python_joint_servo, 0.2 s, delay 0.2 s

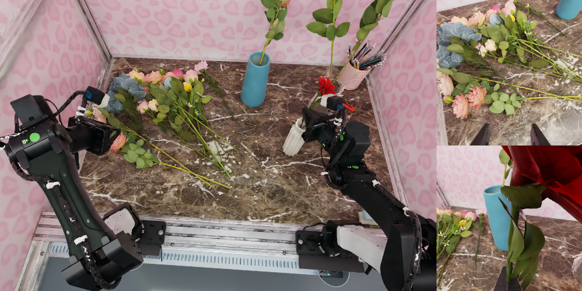R joints 6 64 24 30 -20 4, 346 -208 212, 88 44 -15, 42 -89 -14, 1. L joints 37 56 71 -78 36 47, 209 333 279, 65 -25 -72, -35 -94 1, 39. Camera -122 28 871, 46 3 -89, 6 -100 0
right.servo_j([0.109, 1.117, 0.425, 0.526, -0.351, 0.072])
right.gripper.move(0.001)
left.servo_j([0.639, 0.971, 1.244, -1.366, 0.628, 0.826])
left.gripper.move(0.039)

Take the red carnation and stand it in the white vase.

right.gripper.move(0.032)
left.gripper.move(0.040)
